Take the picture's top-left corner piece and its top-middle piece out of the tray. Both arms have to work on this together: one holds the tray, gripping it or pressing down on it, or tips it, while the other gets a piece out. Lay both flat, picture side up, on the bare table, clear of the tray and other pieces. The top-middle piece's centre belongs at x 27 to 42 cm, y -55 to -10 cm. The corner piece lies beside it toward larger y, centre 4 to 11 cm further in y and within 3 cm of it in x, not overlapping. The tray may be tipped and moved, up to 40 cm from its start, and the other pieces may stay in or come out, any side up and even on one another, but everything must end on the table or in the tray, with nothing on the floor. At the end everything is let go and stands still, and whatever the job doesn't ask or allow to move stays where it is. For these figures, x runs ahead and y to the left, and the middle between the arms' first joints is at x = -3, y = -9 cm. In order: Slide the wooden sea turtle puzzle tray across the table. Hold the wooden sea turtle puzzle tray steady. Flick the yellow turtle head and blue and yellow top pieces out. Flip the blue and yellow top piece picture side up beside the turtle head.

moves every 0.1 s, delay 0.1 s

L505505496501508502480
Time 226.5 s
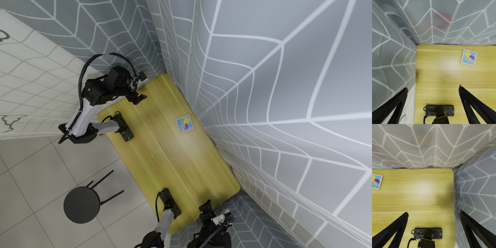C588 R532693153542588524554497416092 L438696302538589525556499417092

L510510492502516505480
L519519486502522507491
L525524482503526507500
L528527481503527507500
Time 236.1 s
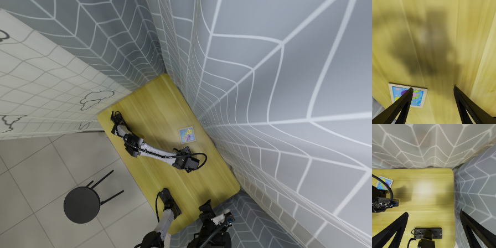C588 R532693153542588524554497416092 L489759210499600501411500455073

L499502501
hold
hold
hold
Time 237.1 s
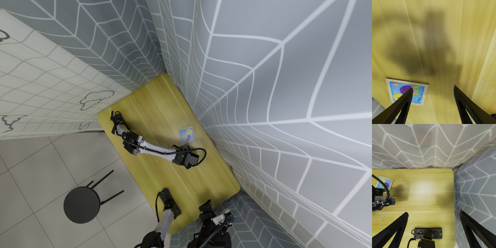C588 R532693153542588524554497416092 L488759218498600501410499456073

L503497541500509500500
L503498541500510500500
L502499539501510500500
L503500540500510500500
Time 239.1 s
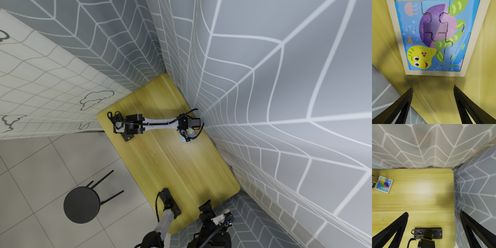C588 R532693153542588524554497416092 L494765259504600500403504475073

L495528498500501506500
L494529497500501506500
L494528497500501506500
L494525497500501506500
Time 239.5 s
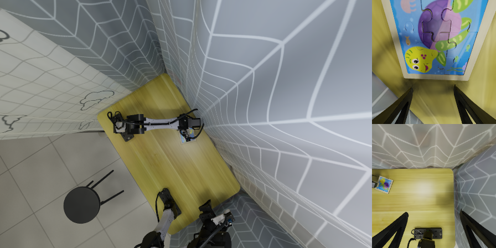C588 R532693153542588524554497416092 L494768259504600500403504475073

L494523497500501506500
L494521497500501506500
L494521497500501506500
L494521497500501506500
L494521497500501506500
L494521497500501506500
L494521497500501506500
L494520493500502508500
L494518489500503510500
L500516483499503508500
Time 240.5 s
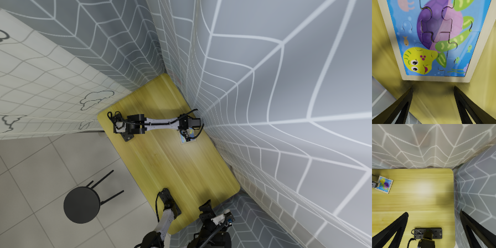C588 R532693153542588524554497416092 L494768258503600500403502476073

L505513478499502505500
L505512477499502504500
L503513477499502504500
L504514474499505504500
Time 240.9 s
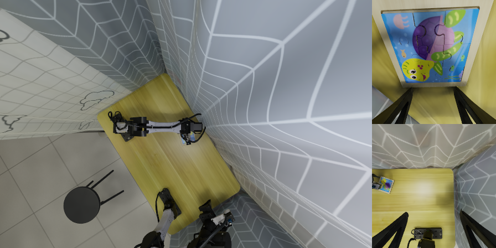C588 R532693153542588524554497416092 L495768252500600500402500479073

L505514470499508504500
L505515466499511504500
L503515466499512504500
L502515470500511504500
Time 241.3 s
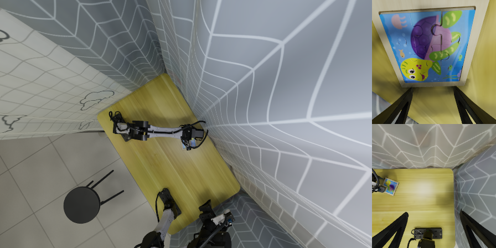C588 R532693153542588524554497416092 L497768243500600499401500486073

L500514481500508504500
L499514485500505504500
L498514487500502504500
L497515485500501504500
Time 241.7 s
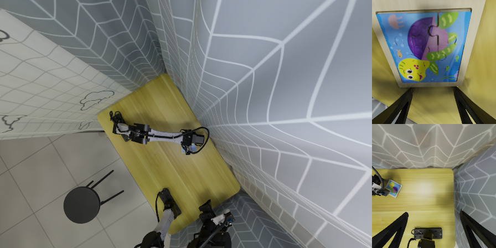C588 R532693153542588524554497416092 L498768237500600499400500493073

L497515485500500504500
L496516486500500504500
L496516486500500505500
L494516485500500505500
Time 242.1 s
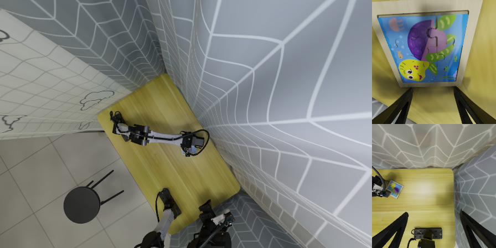C588 R532693153542588524554497416092 L497768234501600499400501493073

L495516484500499505500
L495517489500499505500
L496517491500500505500
L497518494500500505500
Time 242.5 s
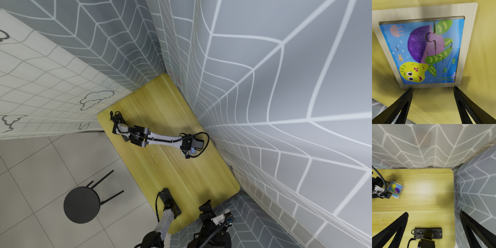C588 R532693153542588524554497416092 L497767231501600499400501492073

L497518496500500505500
L497518496500500505500
L497518496500500505500
L496517496500500504500
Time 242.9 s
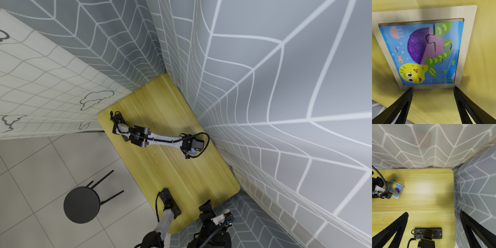C588 R532693153542588524554497416092 L497768231500600499400500492073

L495516497500500504500
L495517497500500504500
L499506503501497502500
L502494509502493501500
L504495515502494501500
